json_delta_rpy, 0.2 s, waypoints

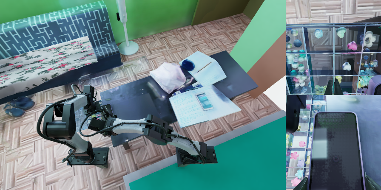R 226 221 15, 64 18 -74, 32 -95 5, 73. L 288 325 1, 16 7 -99, 30 -95 -2, 2. Camera -140 1 926, 51 0 -86, -1 -100 0

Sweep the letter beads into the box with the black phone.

{"right": {"position": {"x": 13.4, "y": -30.6, "z": 16.8}, "rotation": {"roll": 0.2, "pitch": 1.0, "yaw": -0.2}, "grip": 0.35}, "left": {"position": {"x": 0.2, "y": 0.3, "z": 0.1}, "grip": 0.00}}
